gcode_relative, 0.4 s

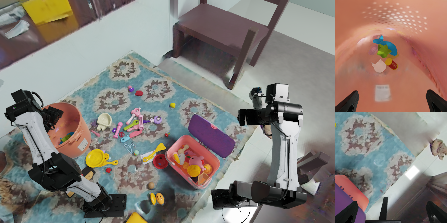R 273 -358 310, 45 -1 -89, 0 -100 1, 95. L 297 520 259, 27 19 -94, 91 -37 19, 94. Camera -113 4 979, 54 -1 -84, -3 -100 -1

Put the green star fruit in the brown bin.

T2 G91 G1 X-14.5 Y-10.9 Z41.9 A3.1 B-4.3 C-0.1 S94.5
